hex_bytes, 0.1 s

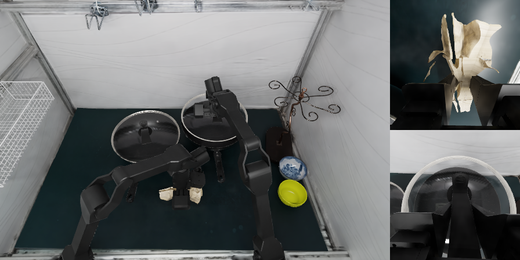R 92 703 699, 1 80 60, 100 -3 1, 27. L -49 813 376, -2 100 -1, 4 -1 -100, 18. Camera 890, 0 76 65, 100 0 0

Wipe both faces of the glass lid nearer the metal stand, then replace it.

7E580482E7F67E580AFFF8008018377F57F6805FFF
